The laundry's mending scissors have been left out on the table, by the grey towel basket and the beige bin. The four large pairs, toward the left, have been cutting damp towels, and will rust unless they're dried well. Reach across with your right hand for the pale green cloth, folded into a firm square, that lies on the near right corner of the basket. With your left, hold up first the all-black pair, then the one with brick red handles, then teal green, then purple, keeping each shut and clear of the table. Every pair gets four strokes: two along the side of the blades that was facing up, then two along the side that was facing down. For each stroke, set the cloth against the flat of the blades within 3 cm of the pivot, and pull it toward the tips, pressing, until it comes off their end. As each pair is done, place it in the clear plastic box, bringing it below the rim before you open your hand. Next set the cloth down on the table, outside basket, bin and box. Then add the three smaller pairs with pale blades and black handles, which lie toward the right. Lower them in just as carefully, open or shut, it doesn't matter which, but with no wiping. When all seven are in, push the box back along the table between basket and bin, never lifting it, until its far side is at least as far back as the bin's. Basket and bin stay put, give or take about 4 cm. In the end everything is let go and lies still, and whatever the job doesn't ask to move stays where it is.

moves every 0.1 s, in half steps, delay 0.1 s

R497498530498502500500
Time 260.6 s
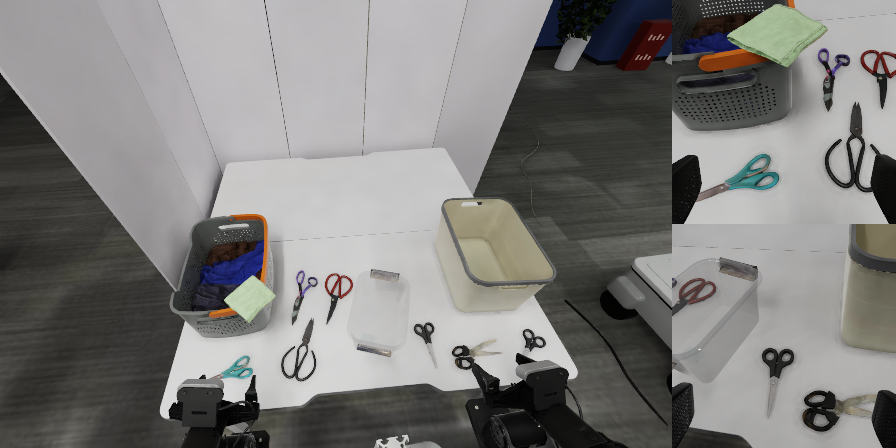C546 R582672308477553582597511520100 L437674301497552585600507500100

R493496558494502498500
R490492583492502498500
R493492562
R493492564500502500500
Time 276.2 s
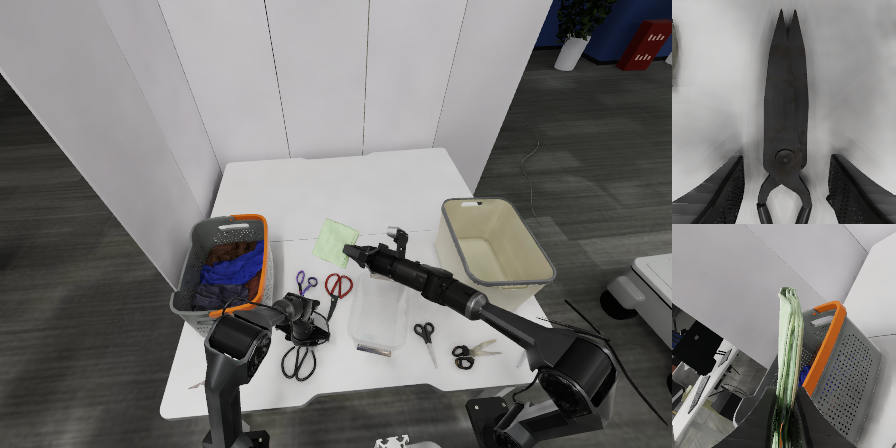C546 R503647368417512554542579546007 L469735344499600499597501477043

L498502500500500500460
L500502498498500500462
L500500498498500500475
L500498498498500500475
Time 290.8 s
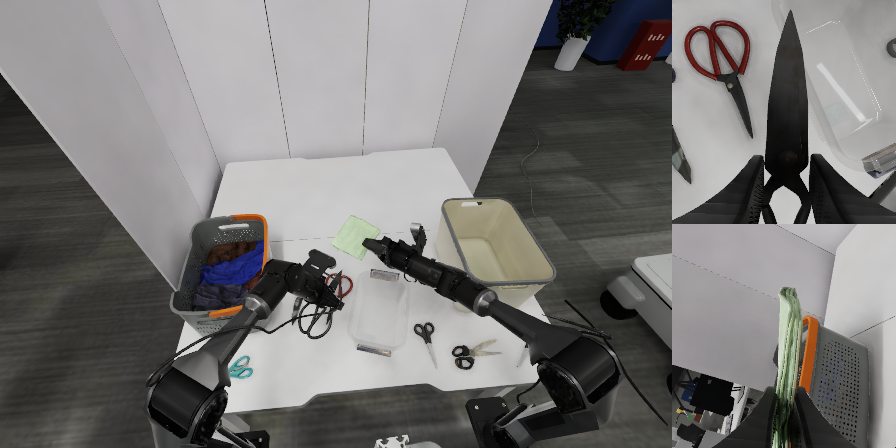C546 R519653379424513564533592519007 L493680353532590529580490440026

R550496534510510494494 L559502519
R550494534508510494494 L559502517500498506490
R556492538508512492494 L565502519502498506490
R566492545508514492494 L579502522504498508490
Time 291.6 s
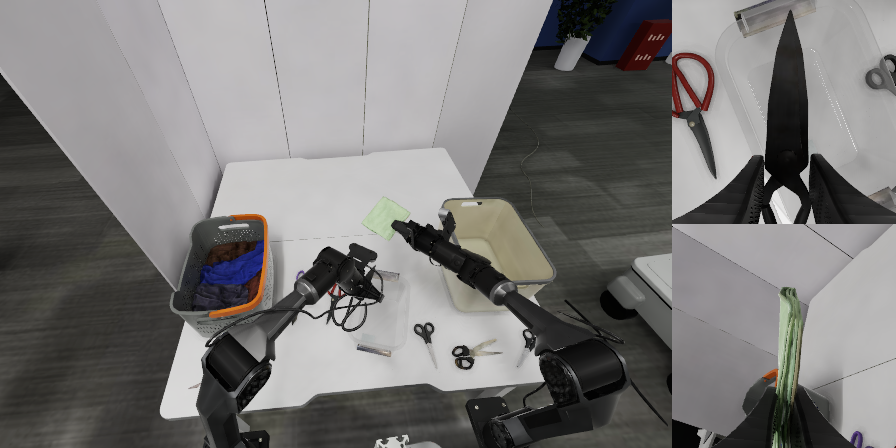C546 R539649392436513576543588521007 L515683359527592528581494442026

R552504538500512496494 L561502517508494504490
R527510521498506498494 L561504515508494504490
R506512510 L567506517510492504490
R498512506 L551502516510494502490
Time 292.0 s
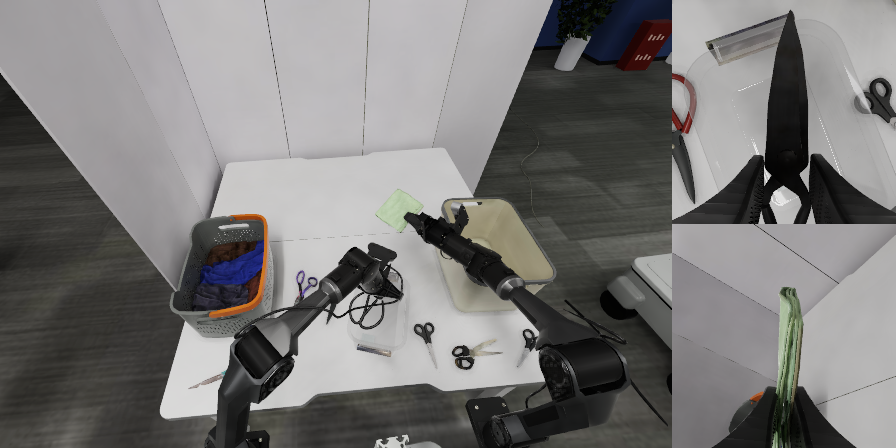C546 R546648396440513579545587520007 L527685361524592532583497444026

R498510504 L536508510508496502490
R498512504 L527514511508496502490
R498512504 L521528511508498500490
R498510502 L516540509508498500490
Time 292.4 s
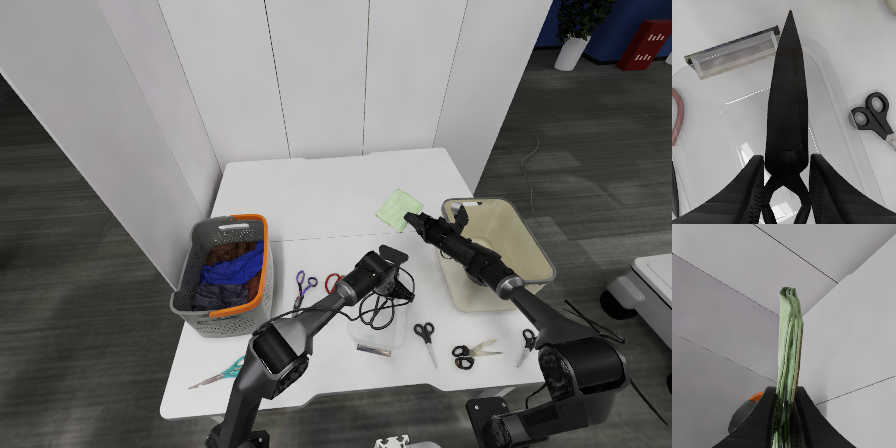C546 R546649396440513579545587519007 L532689362522592534584500446026

R498506502 L510558508506500498490
L506572508
L506562508
L506562508
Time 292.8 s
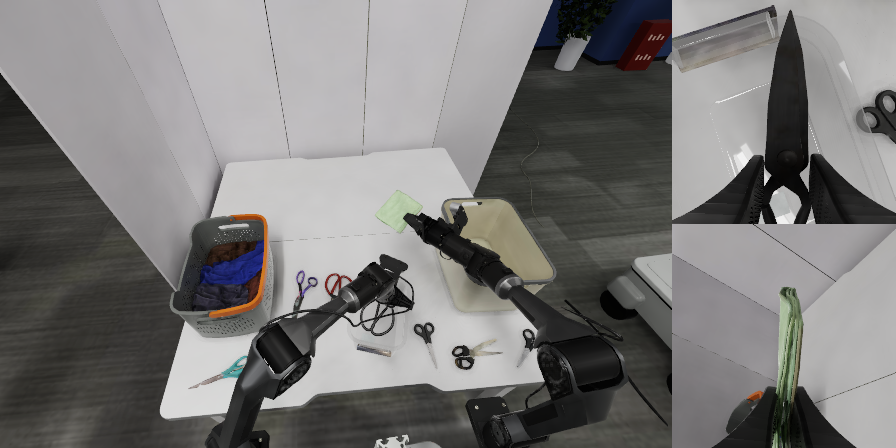C546 R546650397440514579545587519007 L532700361522592533584500446026

L506558510506500500490
L504554510506500500490
L504534508
L506528506
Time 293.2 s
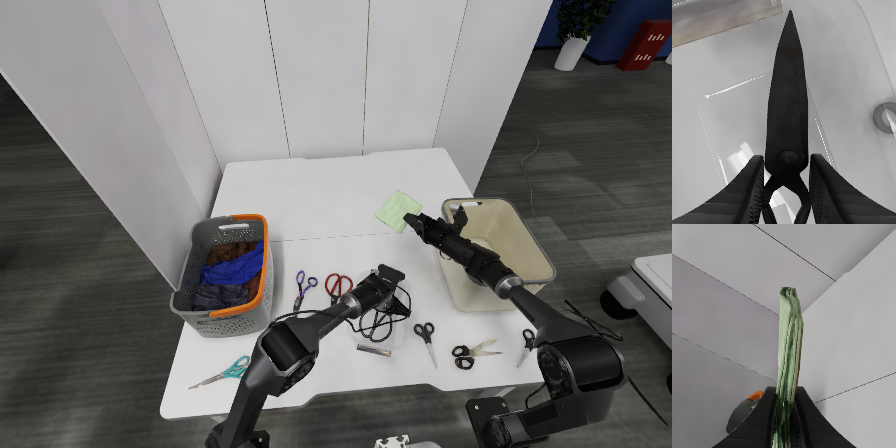C546 R546650397440514579545587519007 L531710361521592533585500447026

L506522508506502498490
L508524508506502498490
L506522506
L504518506
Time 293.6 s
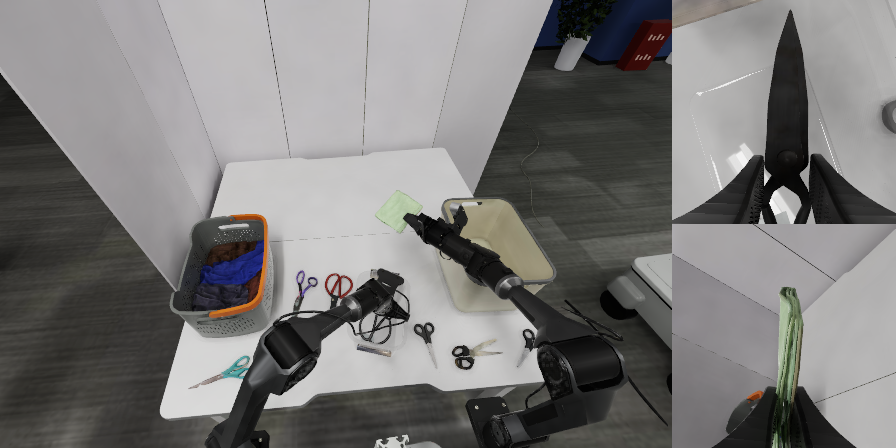C546 R546650397440514579545587519007 L532715361521592533584500446026

L504516506
L506514508
L506514508
L504512506
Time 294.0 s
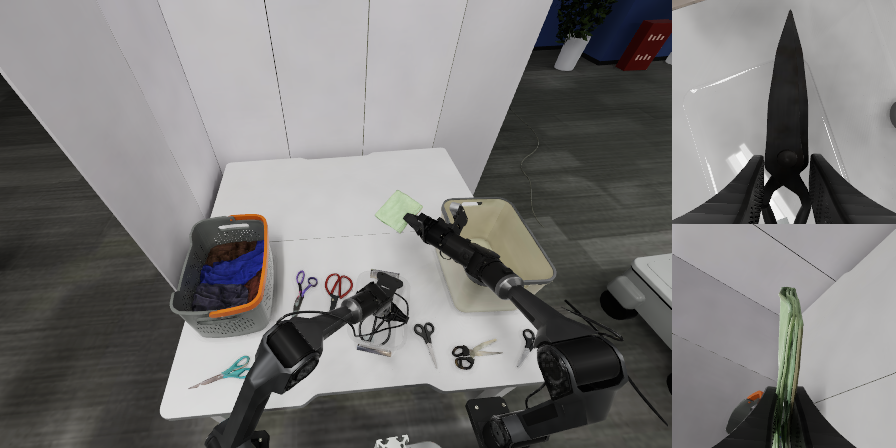C546 R546650397440514579545587519007 L532718361521592534584500446026

L504506506
L504500506
L506498506
L506496506
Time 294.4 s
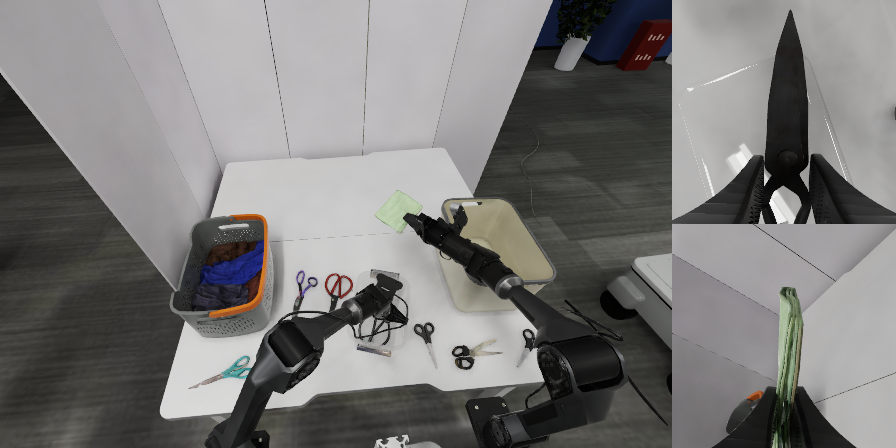C546 R546650397440514579545587519007 L531719361521592534585500447026

L504496506
L504496506
L504498504
L504498502
hold
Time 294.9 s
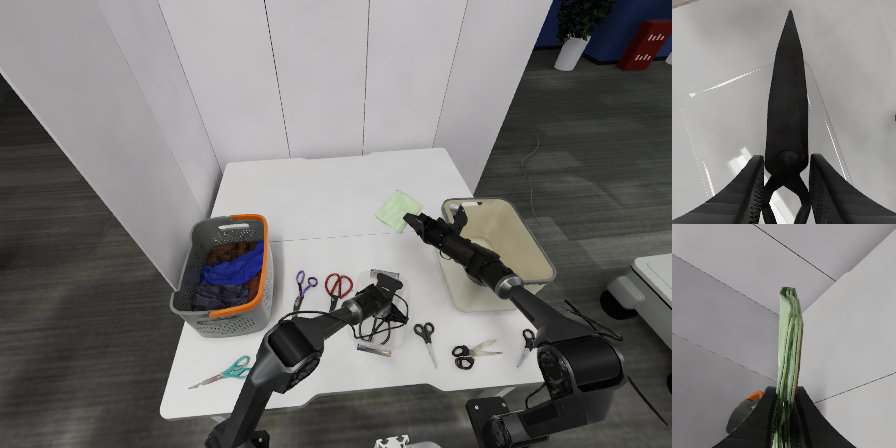C546 R546650397440514579545587519007 L532719362522591535584501446026

hold
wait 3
L500500500500500500514
L500500500500500500510
L500498502500500500517
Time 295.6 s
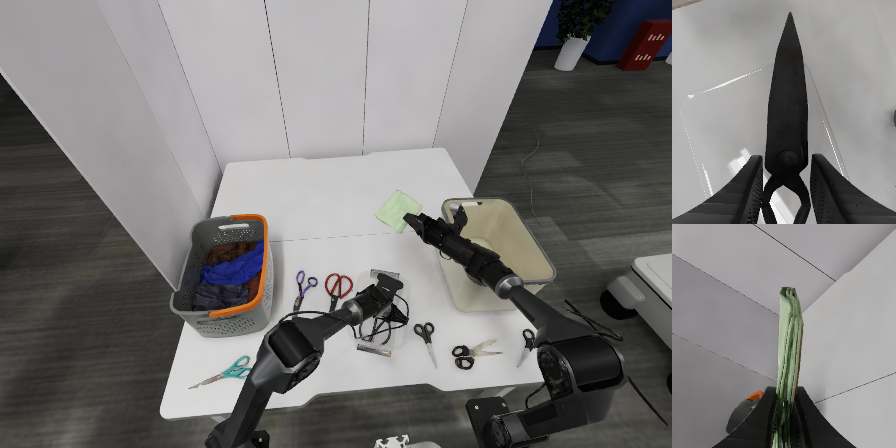C546 R546650397440514579545587519007 L532719362522591536584501446035

L498496500498500502510
L498454498498500502505
L496412498
L478392511496494502500
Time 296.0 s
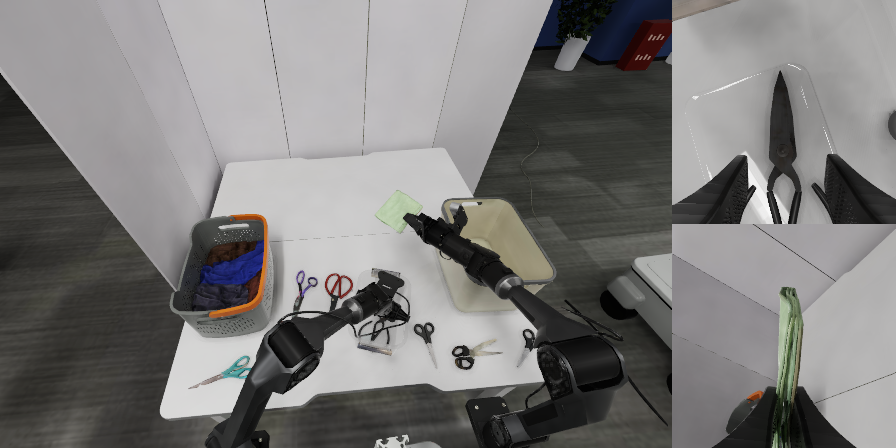C546 R546650397440514579545587519007 L533713363522590537584501446044

L463390524494488500500
L444426537492482498500
L430460549490476498500
L428482551488476499500
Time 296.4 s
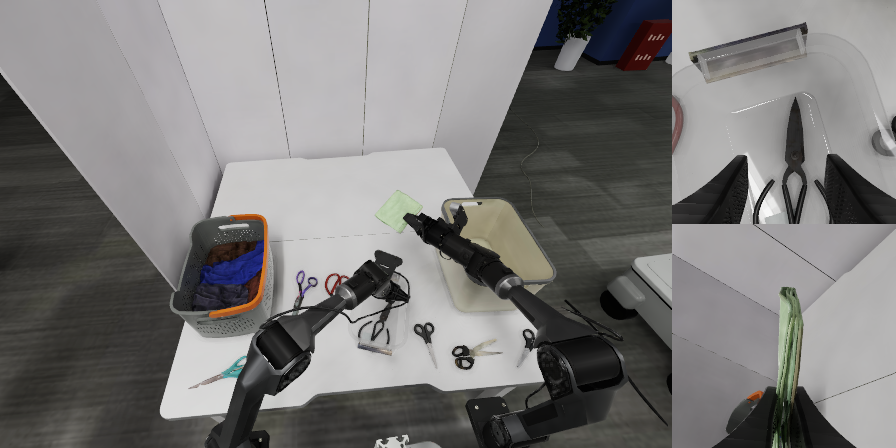C546 R546650397440514579545587519007 L527696370522590539588499453044

L430492551488476499500
L432500553488476497500
L432508553488476497500
L432518551486476497500
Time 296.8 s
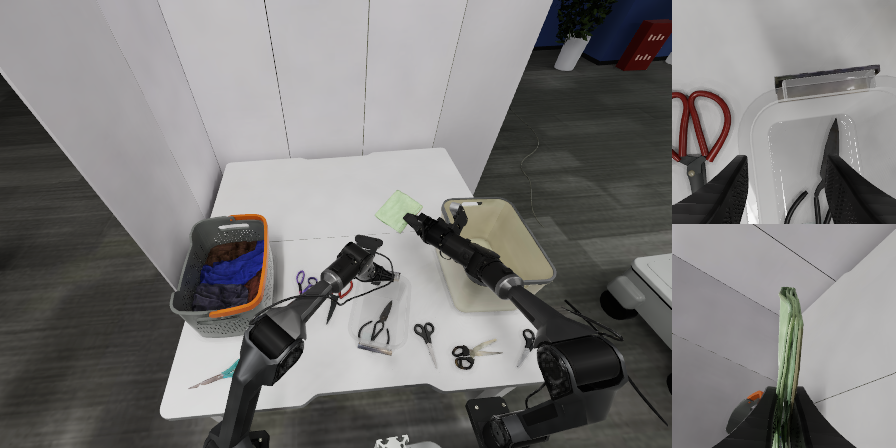C546 R546650397440514579545587519007 L517693380519590539594495466044

L432524551486476497500
L434528549486478495500
L438542547482478495500
L440556543480478495500
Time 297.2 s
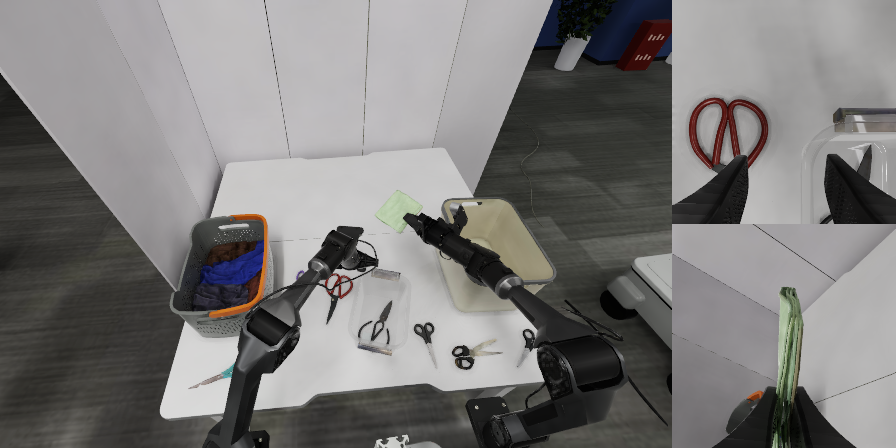C546 R546650397440514579545587519007 L506695390517591538597490479044

L444564537478480497500
L455578524476482497500
L465588514474484497500
L470590505474488497500
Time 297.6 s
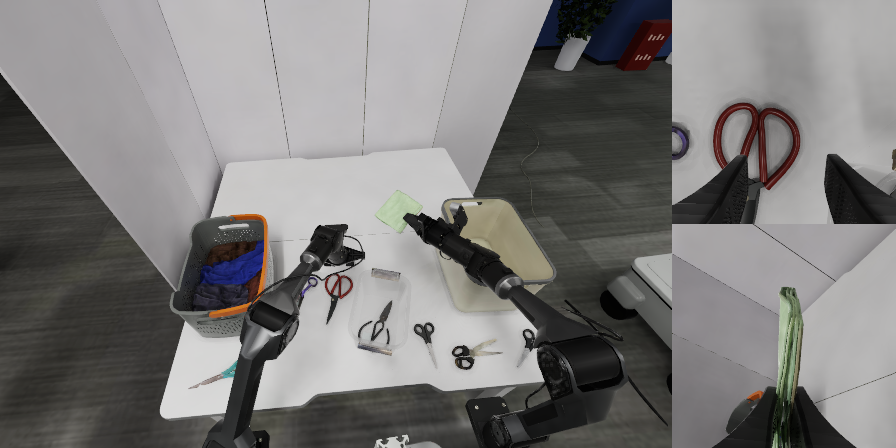C546 R546650397440514579545587519007 L498705396515594531599487491044

L480588497476490499500
L486580493478492499500
L490570490480494501500
L492556490482496499500
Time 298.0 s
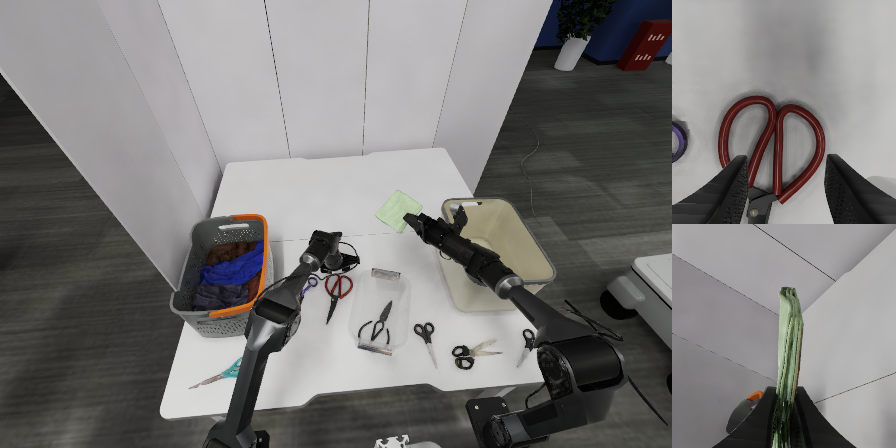C546 R546650397440514579545587519007 L496717397514596523599487496044

L491546488486498501500
L494540490488498501500
L494538490490498500500
L494536490490498500500
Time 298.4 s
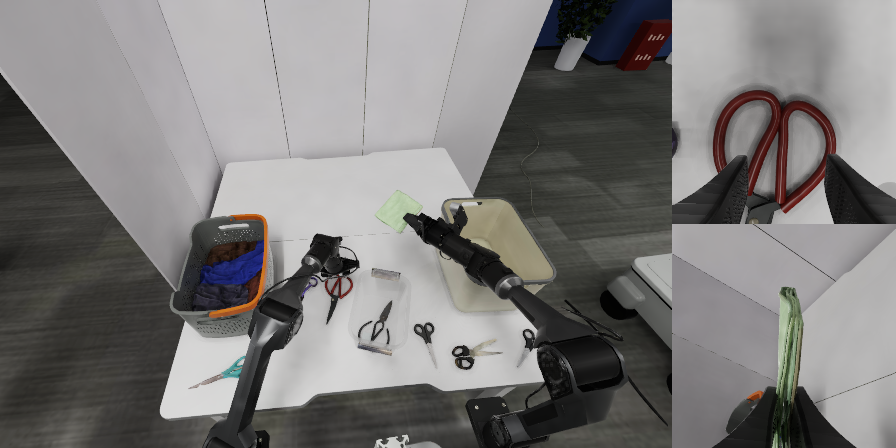C546 R546650397440514579545587519007 L496722396513597520599487497044

L494532490492498498500
L494532492492498498500
L494534492492498498500
L494534492492498500500
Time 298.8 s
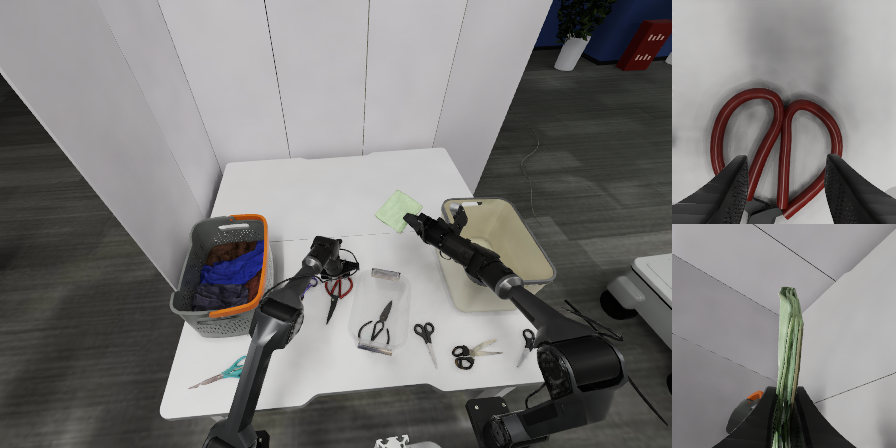C546 R546650397440514579545587519007 L496725396513597518599487498044

L494528492492498500500
L496522492494500500500
L496516494
L496514494
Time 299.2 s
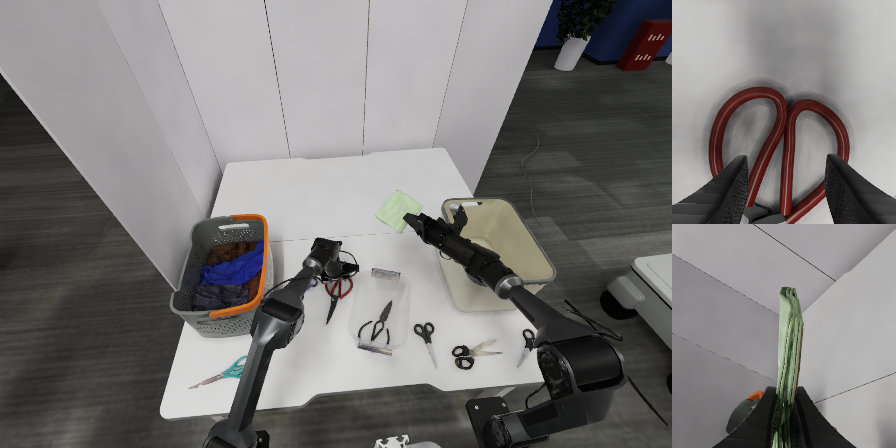C546 R546650397440514579545587519007 L496727396513598518599487498044

L494514494
L494514494
L496512494
L496510494
L498508494
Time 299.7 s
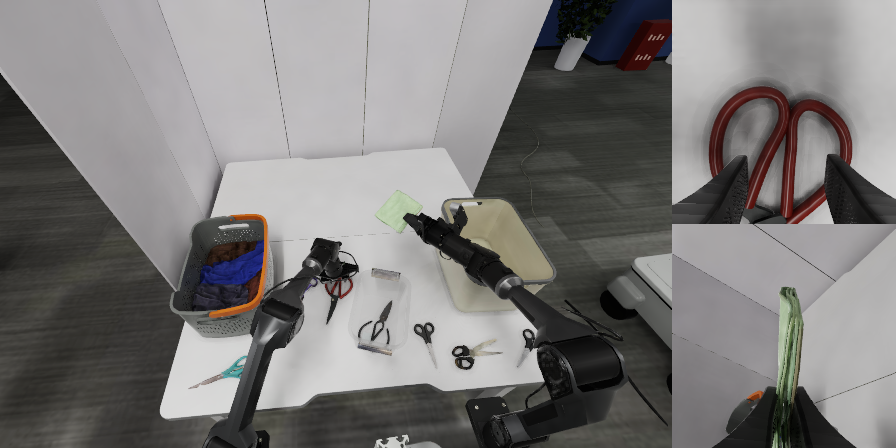C546 R546650397440514579545587519007 L495728396513598516599487499044

L498504496
hold
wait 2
L500510502500502502500
L500522502498504504500
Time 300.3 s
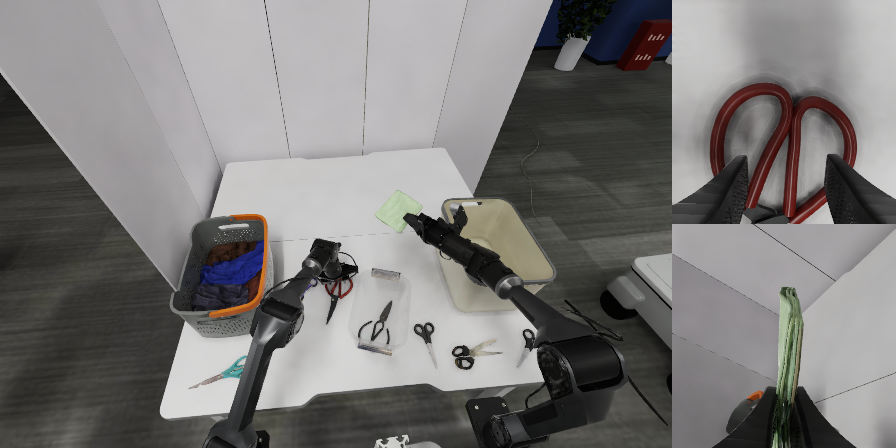C546 R546650397440514579545587519007 L495729395513598516599487498044

L502530502
L500530504
L500518504
L500510508
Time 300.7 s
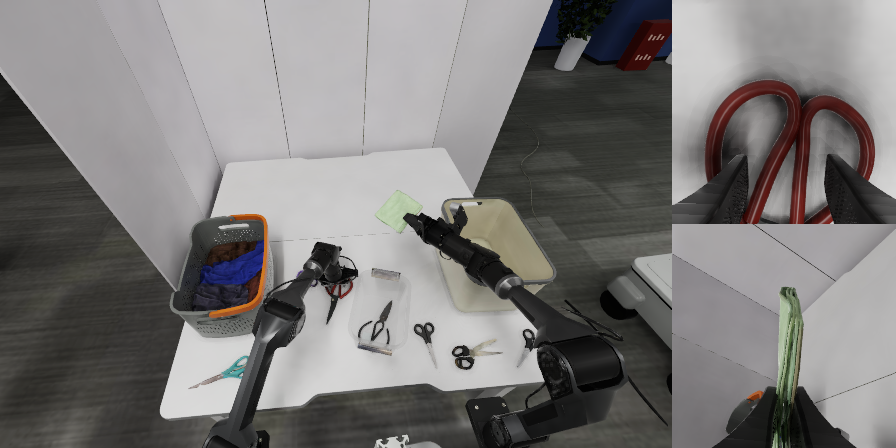C546 R546650397440514579545587519007 L495734394512598513599488498044

L492506504504502508500
L482508499505502516500
L478512495503500520500
L476512493503500522500
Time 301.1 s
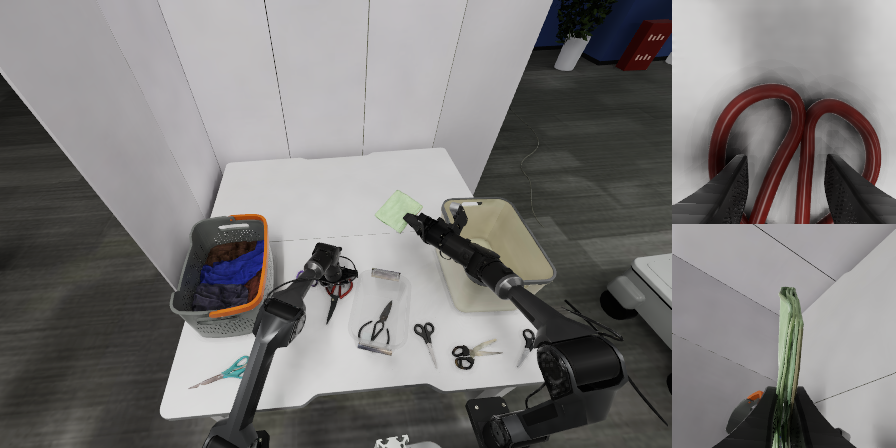C546 R546650397440514579545587519007 L494734395508599515600492496044

L482510493501500516496
L486510495498498510500
L490508494498498506460
L492508494498498504460
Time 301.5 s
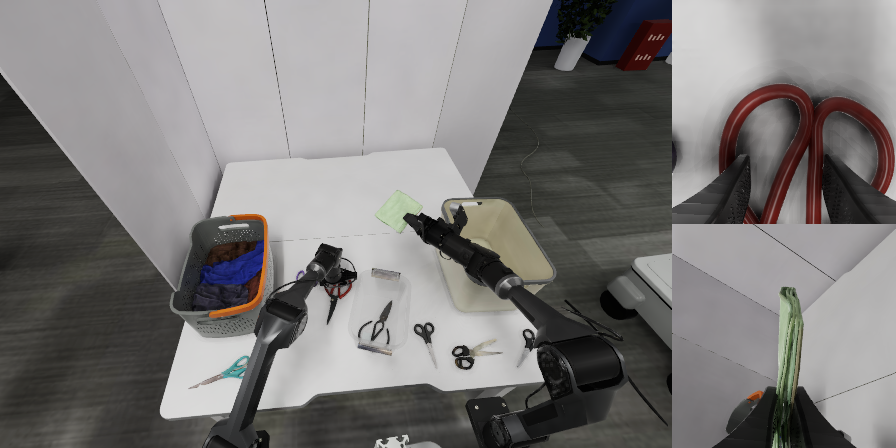C546 R546650397440514579545587519007 L492735395503599516600497496026

L492506494498500504475
L494504494498500504475
L494480494500498502475
L494456496502498502490
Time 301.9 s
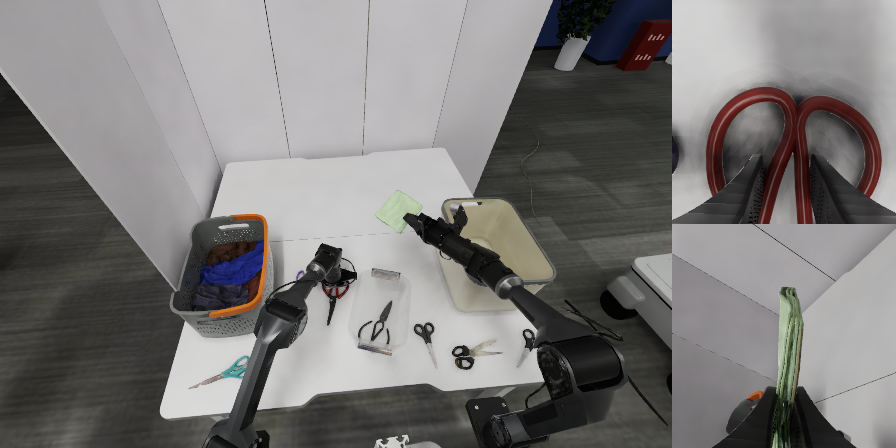C546 R546650397440514579545587519007 L492735394503599516600498497026

L481432489502490498490
L473410487504480492490
L478416491506480492490
L469420489503470488490
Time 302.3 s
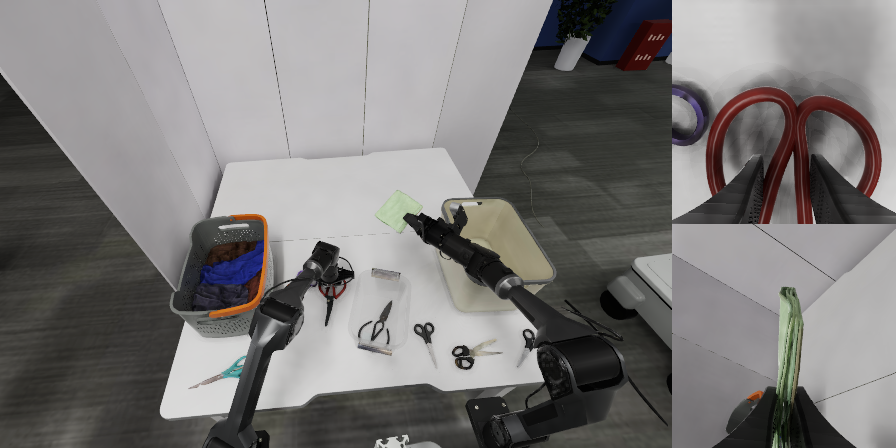C546 R546650397440514579545587519007 L488726391501599515600498503026

L465426478497462486490
L464426466495454482490
L464426464495452482490
L468428461497452482490
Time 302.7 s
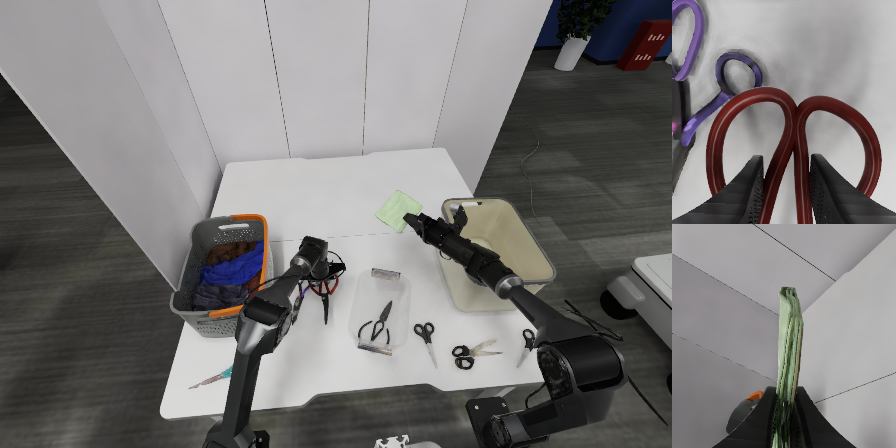C546 R546650397440514579545587519007 L481717386504599513596492526026

L470432461497452482490
L474436461497452480490
L476438461495452480490
L480440461495452480490
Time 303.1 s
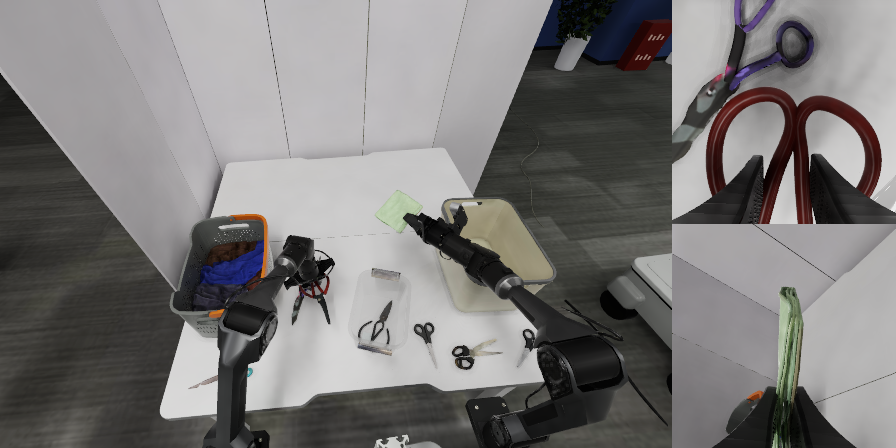C546 R546650397440514579545587519007 L475709378509599511585487551026

L482442461497452480490
L486446461497452480490
L486448461497452480490
L488450462497452480490
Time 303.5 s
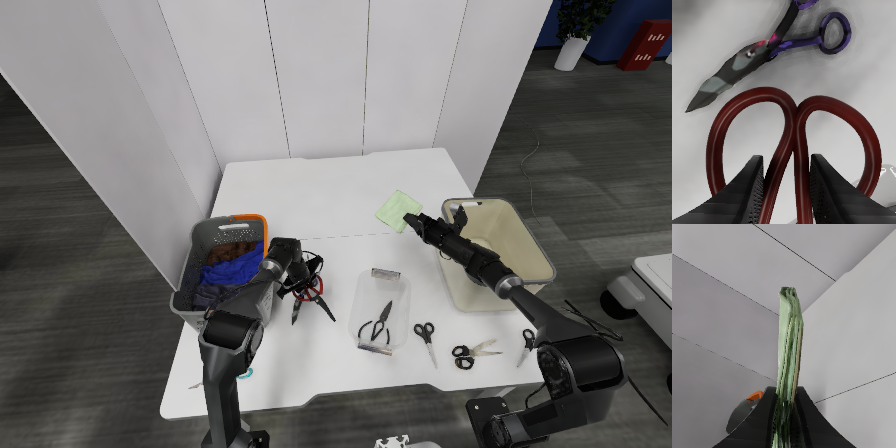C546 R546650397440514579545587519007 L471703371514599510567483572026

L490452464497452480490
R479492481508502500494 L493456472497458482490
R456486462516504501494 L495460478499462484490
R442482447522506501494 L497464480501466486490
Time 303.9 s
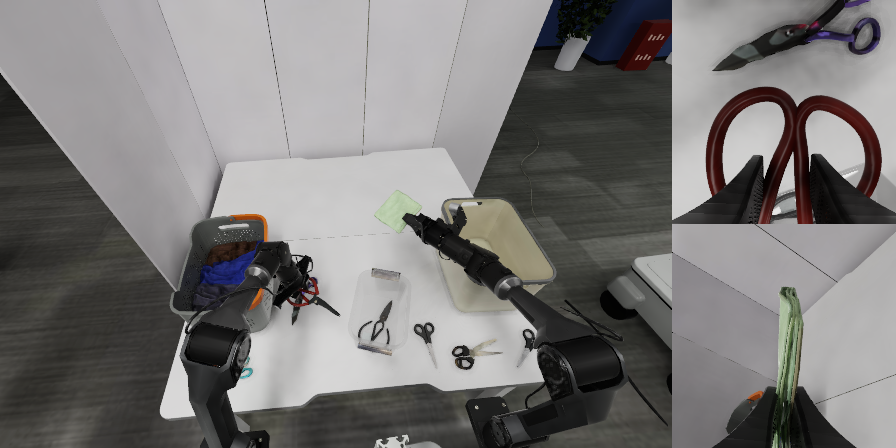C546 R542649394440511579545586522007 L469698364519598510546482587026

R443480440520508499494 L497466480499468486490
R449482440518510495494 L499466484501468484490
R453484438516510495494 L499466486501468484490
R453486436514508493494 L499466484501466484490
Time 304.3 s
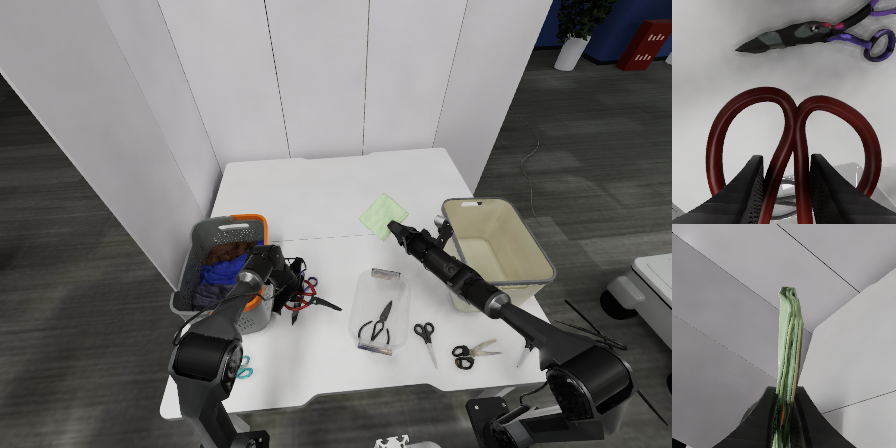C546 R531645384442502582546583531007 L468695360523597510529483594026

R455486434510508492494 L497466486501466486490
R455486434510506490494 L497468486501466486490
R457486432505504488494 L499468488501468486490
R459488430503504488494 L499470488501468484490
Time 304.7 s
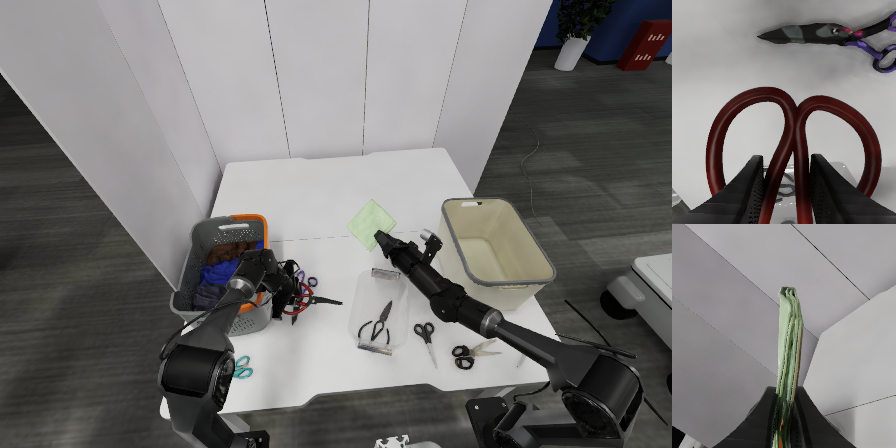C546 R521642373444500583551579535007 L467692356526596512511485598026

R461486430503502488494 L499470488501468484490
R461488430499500486494 L499470488501466484490
R461488430499500486494 L499470488501466486490
R461486430497498486494 L500470490503466486490
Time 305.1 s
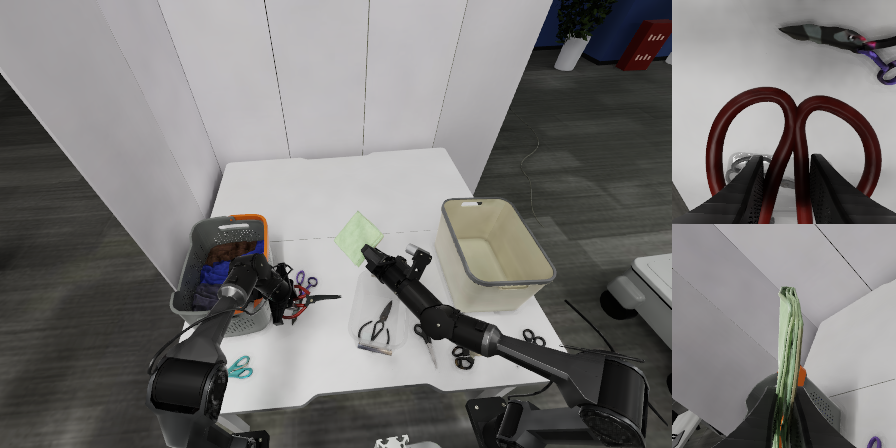C546 R513641361443504582556575536007 L466690352530595514493488599026

R457502438497498488494 L498472490503466484490
R452518448498498490494 L498472490501466484490
R450528456498500492494 L498474492501470484490
R465526474498500494494 L502476498503478488490
